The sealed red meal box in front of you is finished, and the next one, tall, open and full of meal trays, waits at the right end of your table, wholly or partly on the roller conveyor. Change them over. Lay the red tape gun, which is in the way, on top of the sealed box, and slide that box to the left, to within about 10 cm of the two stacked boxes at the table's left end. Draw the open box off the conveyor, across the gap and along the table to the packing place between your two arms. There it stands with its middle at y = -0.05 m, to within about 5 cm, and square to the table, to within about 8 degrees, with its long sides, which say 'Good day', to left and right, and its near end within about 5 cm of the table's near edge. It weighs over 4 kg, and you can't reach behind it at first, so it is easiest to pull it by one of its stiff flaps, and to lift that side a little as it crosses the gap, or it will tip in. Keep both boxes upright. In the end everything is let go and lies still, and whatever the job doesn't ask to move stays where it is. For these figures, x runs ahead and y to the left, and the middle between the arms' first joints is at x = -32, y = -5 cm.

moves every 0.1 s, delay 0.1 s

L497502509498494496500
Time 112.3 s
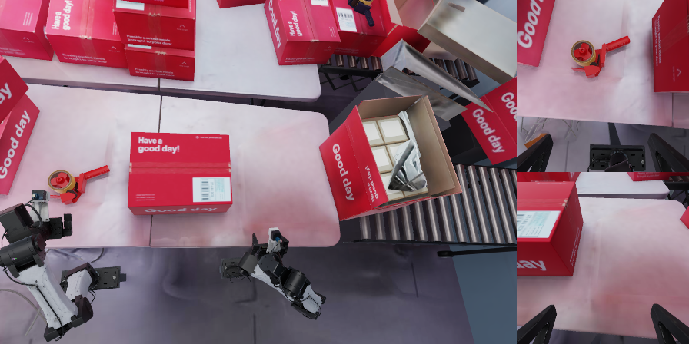C567 R577799290491551585600502509095 L398778294492587548599503511094

L495504518496487492500
L493505525495481489500
L492507529495478487495
L492507529495475488493
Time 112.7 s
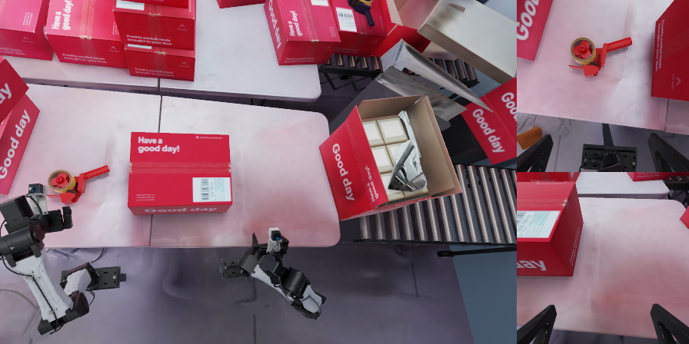C567 R577799290491551585600502509095 L396780299495590543598496521093

L493506528496474489495
L495504528497474490500
L495508529496473490500
L496511529495473491495
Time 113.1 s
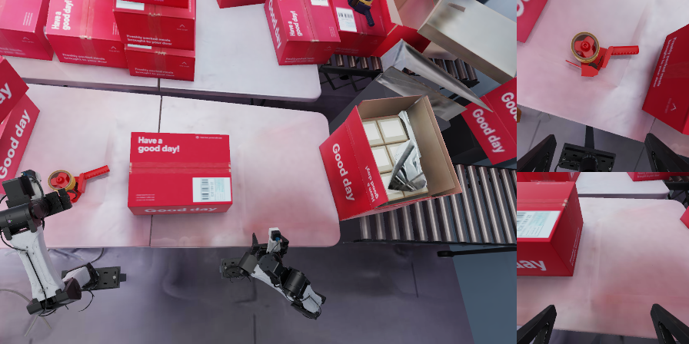C567 R577799290491551585600502509095 L394784309497594535589486543088

L496513530495473491495
L497514529495472492495
L498515529495472493500
L500516529494471494500
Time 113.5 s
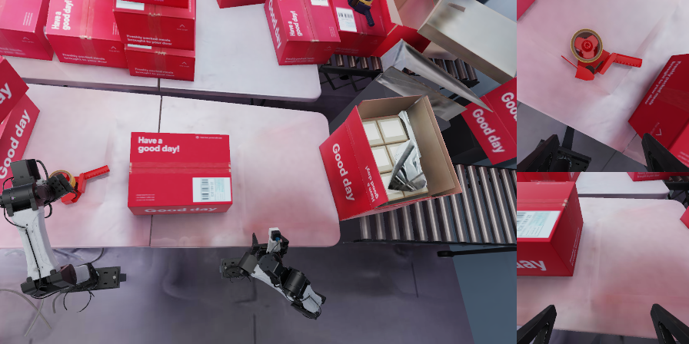C567 R577799290491551585600502509095 L392789319499596528575482564082

L500518529494471495500
L500521528494471496495
L501523527494471496495
L502524527493470497495
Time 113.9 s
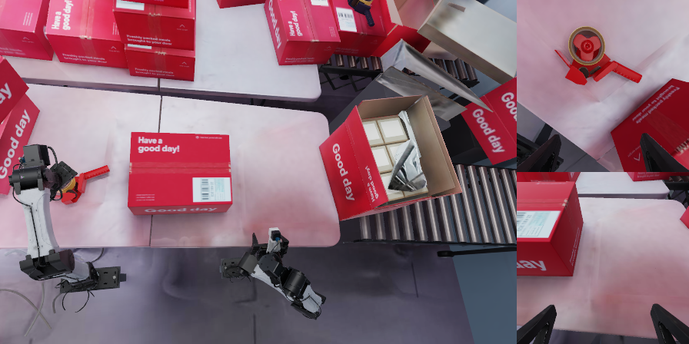C567 R577799290491551585600502509095 L393796329499598521555483582078

L503525527493470498500
L505527526493470499500
L506529523493470500500
L507530522493470501495
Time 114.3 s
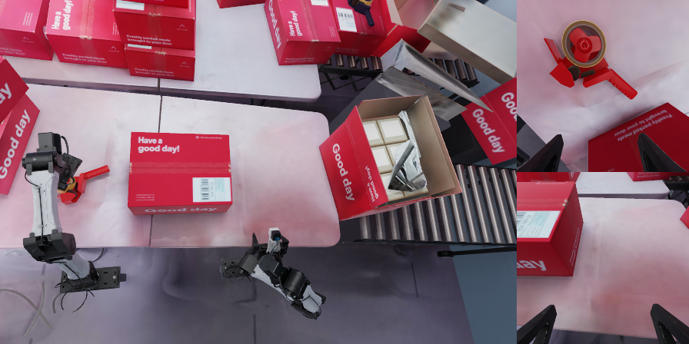C567 R577799290491551585600502509095 L394806339498599513531488594074

L507532521493470502495
L508534520494470503495
L508536518493470504500
L508535515494471504500
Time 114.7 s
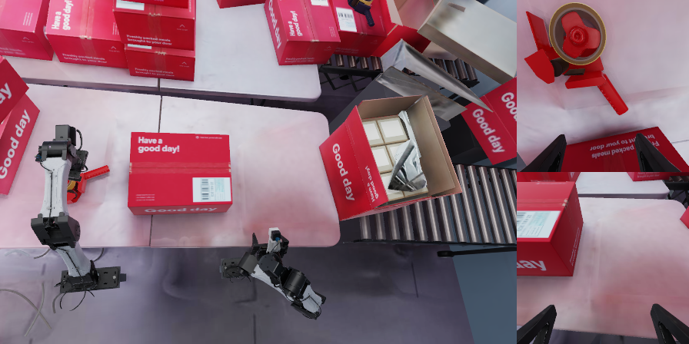C567 R577799290491551585600502509095 L397816347496600507505493600068

L507531512495474505500
L506526508495477505500
L502515503496484504500
L501513502496487504494
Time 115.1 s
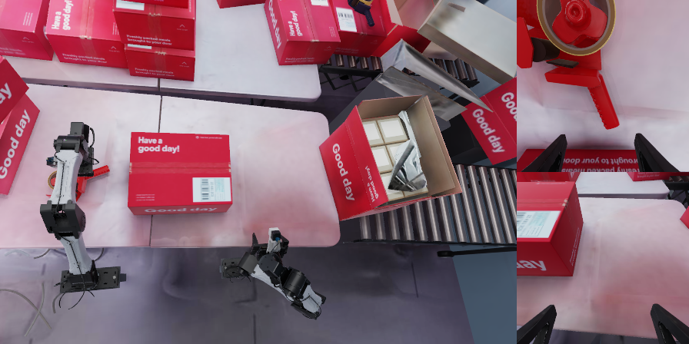C567 R577799290491551585600502509095 L400826352493600502483497598067

L501512498496489504494
L502514498495490504500
L503514497495491504500
L503514497495492504500
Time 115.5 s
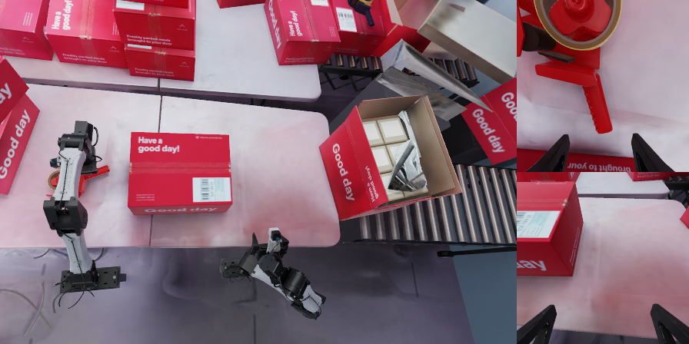C567 R577799290491551585600502509095 L401829354491600501473497596062

L502512497495493504500
L501511497495493503500
L501511497495493503500
L500509495495495503500
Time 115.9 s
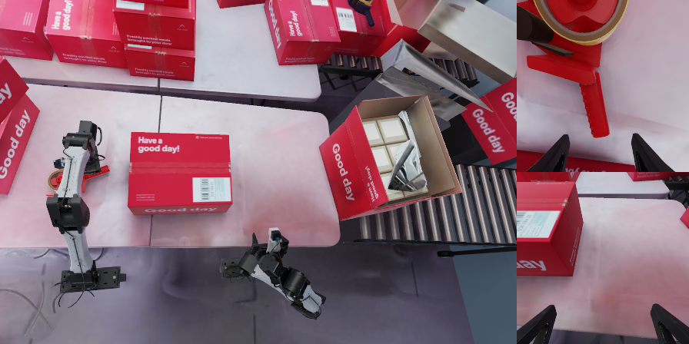C567 R577799290491551585600502509095 L402832355490600499467497594062

L500507493495496503500
L500504493495498503500
L499504493495499503500
L499504493495499502500
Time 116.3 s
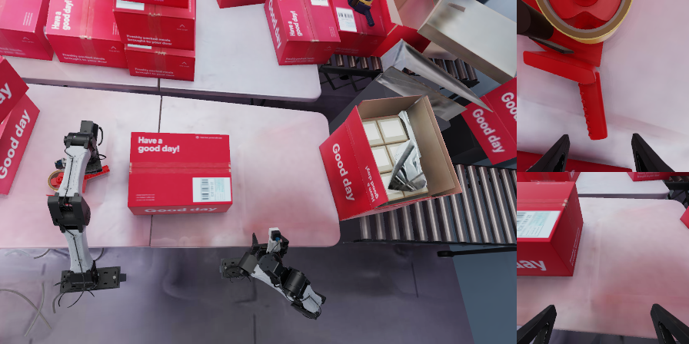C567 R577799290491551585600502509095 L402833356490599499464497593062

L499504492495499502500
L499505491495499502500
L499505491495499502500
L499504491495499502500
L499505491494499502500
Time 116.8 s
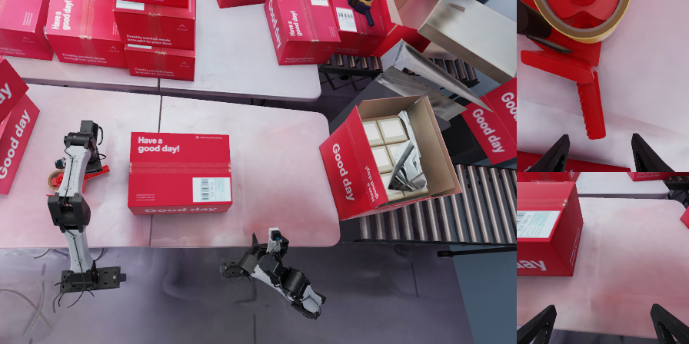C567 R577799290491551585600502509095 L402833356490599499464497593062

L499505490494499502500
L499505490494500502500
L499504490494500502500
L499504490494500502500
L499505490494500502500
L499504490494500502500
L499504490494500502500
L499504490494500502500
L499504490494500502500
L499504490494500502500
L500504491495500502500
L500503492496500502500
L500501495497499501500
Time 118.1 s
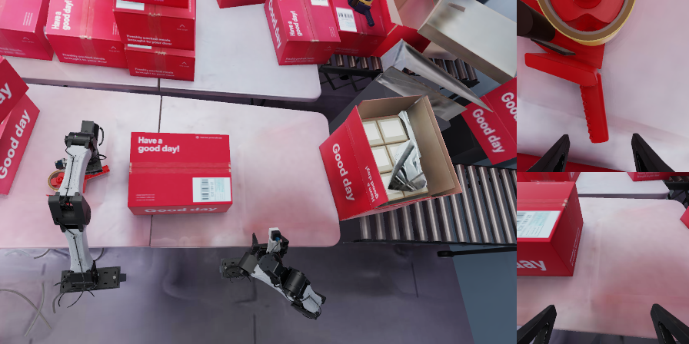C567 R577799290491551585600502509095 L402834355488599497464499593062

L500501495
L499501495
L499501496
L499500496
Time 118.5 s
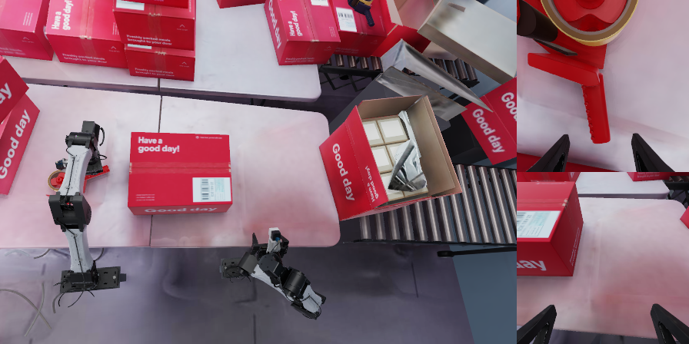C567 R577799290491551585600502509095 L402834355488599496464500593062

L499501496
L497514493497499504500
L495524490496499507500
L495525490496499507500
L495523495499499507500
L493519500501499506500
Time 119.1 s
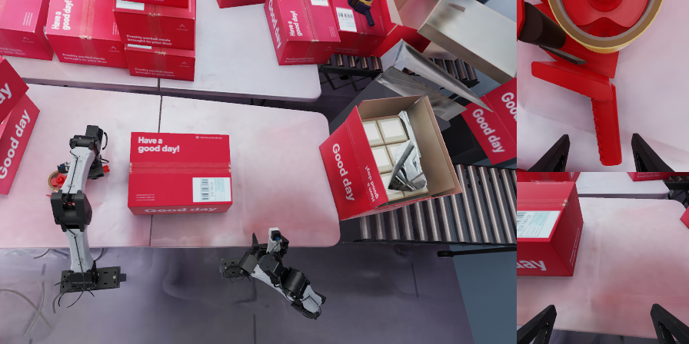C567 R577799290491551585600502509095 L402840352484598490463504593062

L493520499501499506500
L494514500501499504500
L495513500501499504500
L496512500501499503500
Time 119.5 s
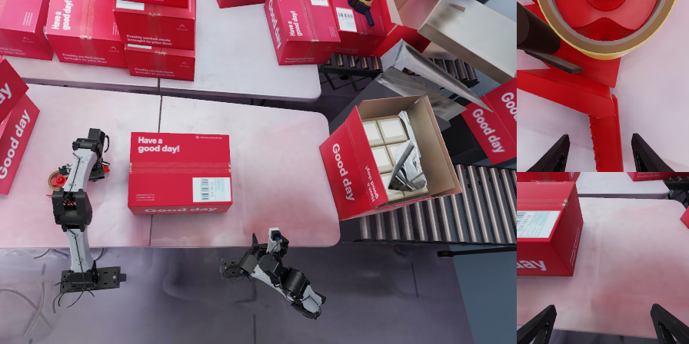C567 R577799290491551585600502509095 L400845351479597490463502593062

L496513498499499503500
L496513498
L496513498
L496514497499500503500
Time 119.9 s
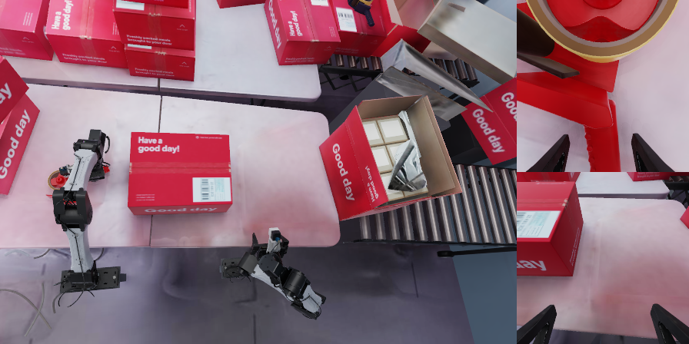C567 R577799290491551585600502509095 L400848351477597490462501593062

L496512496
L497510497
L498507498
L498506498499499501460
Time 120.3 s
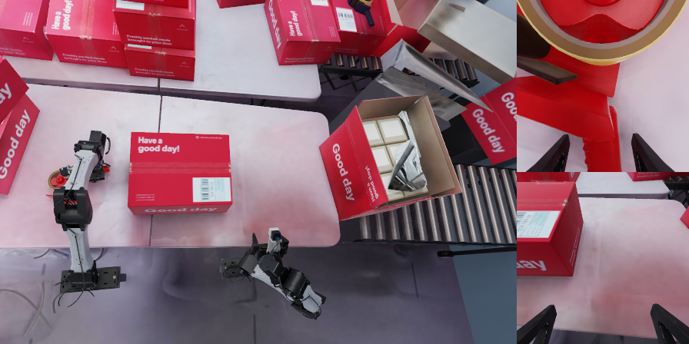C567 R577799290491551585600502509095 L399850351476597490463500593062

L499505497499499501460
L499505497499500501460
L499505498499501501470
L499505498499501500470
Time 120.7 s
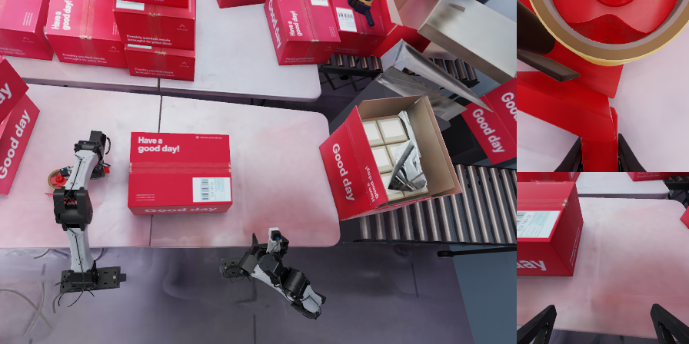C567 R577799290491551585600502509095 L399850351476596490461500592031

L499505498499501500470
L499505498
L499505498
L499505498
L499505498
L499505498
L499505498
L499505499
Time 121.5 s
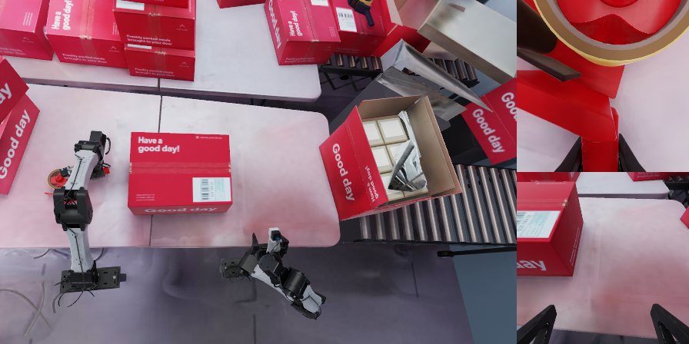C567 R577799290491551585600502509095 L399850351476596489461500592030

L499504499
L499504499
L499489498500507500490
L500475496500513500490
L500467495500516500490
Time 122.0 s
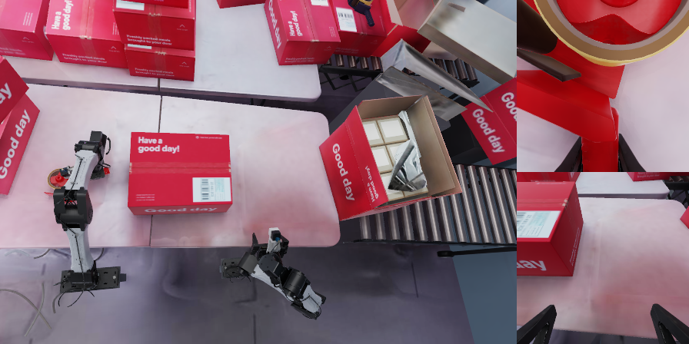C567 R577799290491551585600502509095 L399850351475596489463501593030

L501454493501520502490
L503441493503523503490
L505432492506526505490
L504427491508527507490
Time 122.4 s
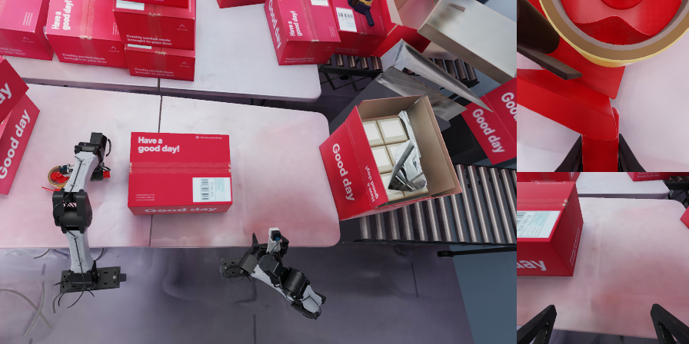C567 R577799290491551585600502509095 L401846349476597490481505598030

L502429489508527509490
L498433490508527511490
L496436491508527513490
L494436492509526514490
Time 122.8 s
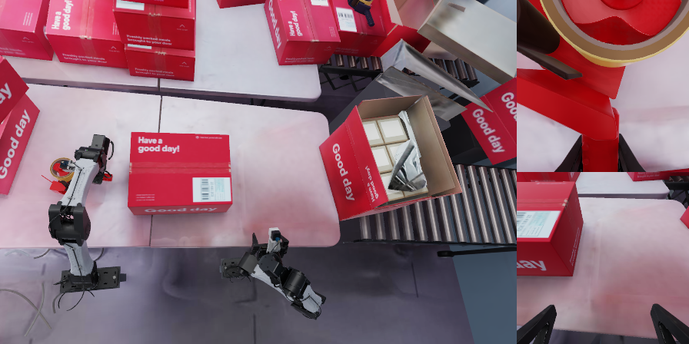C567 R577799290491551585600502509095 L406833345475597500508502600030

L494434493510526514490
L494433494512526514490
R485501504497498500500 L493436495512523513490
R471503508494496501500 L492440496512520513490
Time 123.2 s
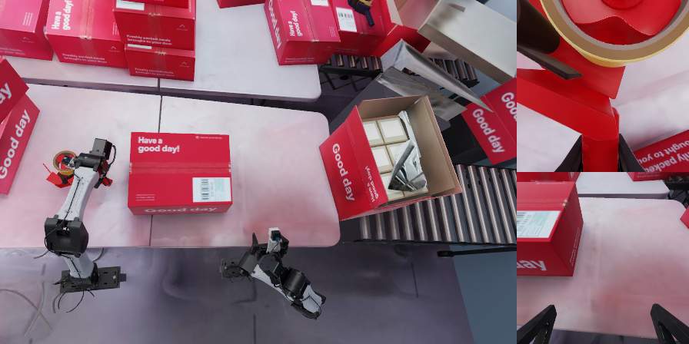C567 R577799290491551585600503509095 L409823342473596510535500594030

R458504511491494500500 L492444498512518512490
R465503509493495500500 L490453500511512511490
R464502513495493503500 L491453499512512510490
R459501517496489505500 L491450500513513510490
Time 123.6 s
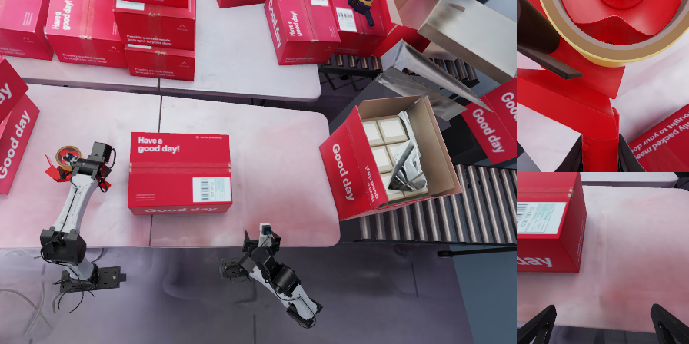C567 R569801292493559581600502507095 L411816339472595516551501586030

R452503522494487505500 L493445499514515510490
R464502518496491503500 L492448502515511509490
R467501522498490505500 L494448502515511509490
R466500525499488507500 L495449502515511509490
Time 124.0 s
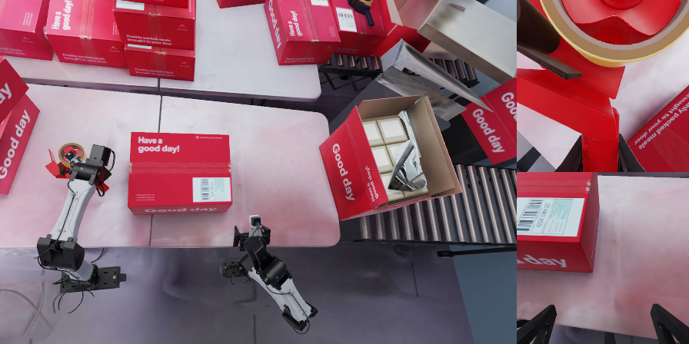C567 R559803297486564575599505514095 L412811337473594520563502577030

R463502532499488507500 L497446501515514509490
R466501524500487505500 L495449503516510508490
R468500527502485506500 L498448504517510507490
R474498532504487508500 L501448505517511506490
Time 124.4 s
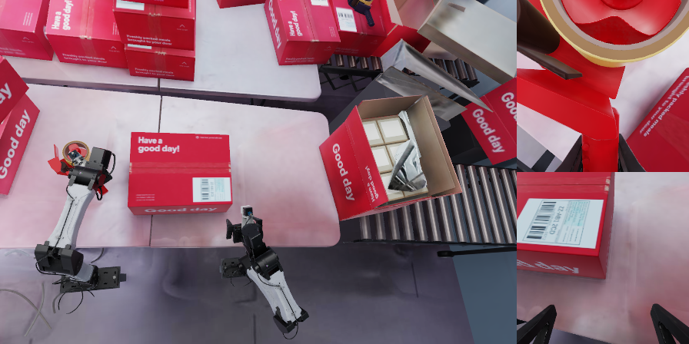C567 R551805305479567571597509520095 L414806335473593524573504568030

R475500540504487508500 L505446505518514506490
R476502544506484508500 L512443506519516505490
R478501545509482509500 L517442507520517504490
R484497543512483510500 L518443509520516503490
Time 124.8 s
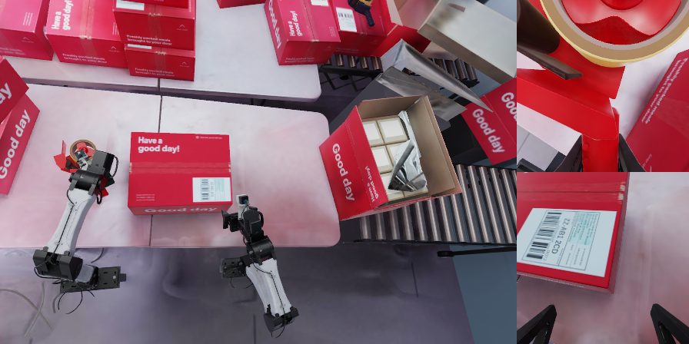C567 R547808315472567568596514525095 L417803334474593527582506557030

R489494542515482510500 L524444511520516501490
R495493542518481509500 L529444512520516499490
R498492536517482508500 L528445512520515498490
R504495531519482506495 L533447512519516496490
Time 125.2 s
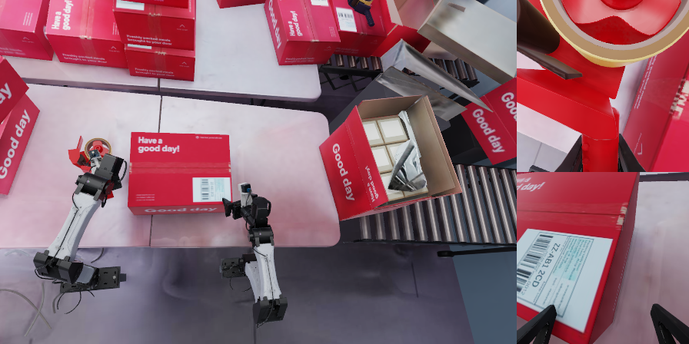C567 R547812330458559569590522537095 L427799333479592533592508538030

R510499527520483505495 L537450513519516496490
R513502521518485503500 L536452513518514495490
R519505515519487501500 L540455515518515494490
R524508510519488500500 L543457516516516494490
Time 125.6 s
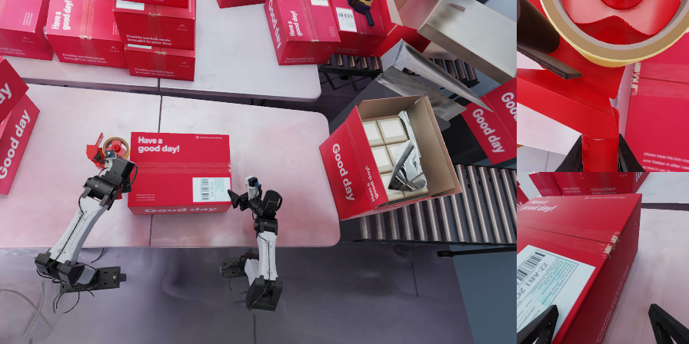C567 R551812340444543571583523552091 L438794333486591538598506521030

R524510506517490499500 L539460517516514494490
R525514502516492498500 L543459517516515493490
R520506499519489499500 L545458516516516492490
R516496498522489499500 L542456517516515491490
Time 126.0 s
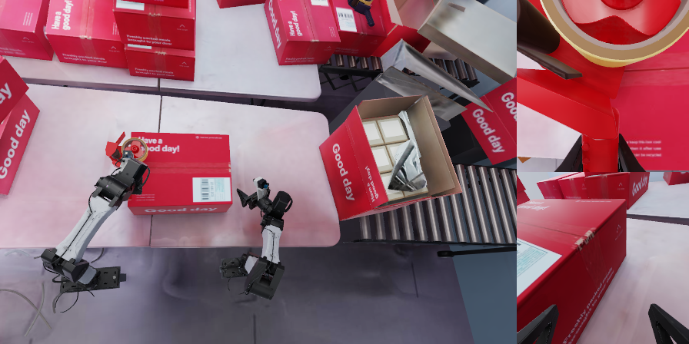C567 R562818343441533574581517557091 L449793333493592539600506504030

R512493503521489500500 L545456517516516491490
R505493506519488500500 L547456516516517490490
R503493507516489501500 L544456515515515490490
R499494512513490502500 L546464514513516490490
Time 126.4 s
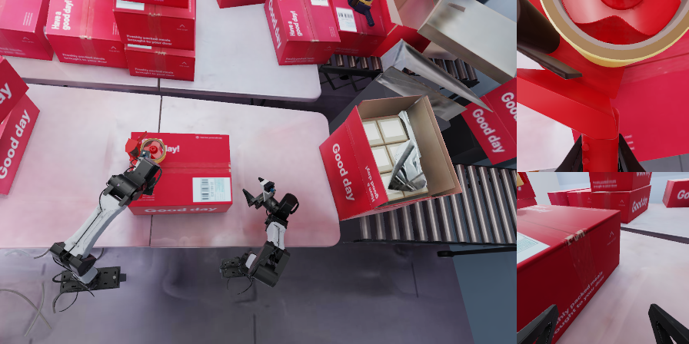C567 R567820345436521574577509563091 L462791334501592540599505486030

R496493517512491502500 L547471513510516491490
R495493515509493502500 L538472513510513491490
R493492516509493503500 L528485512506508491490
R491491517509492503500 L517493511504504492490
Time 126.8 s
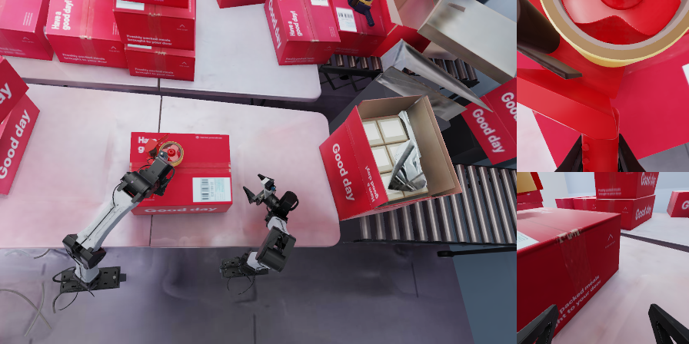C567 R568822350433515572574506567091 L473794335506593535595505471030

R491493515508493503500 L512490511505501492490
R489496515507493504500 L511496512504500493490
R488496513508493504500 L510498512504500493490
R490496511507493503500 L510494513505500492490
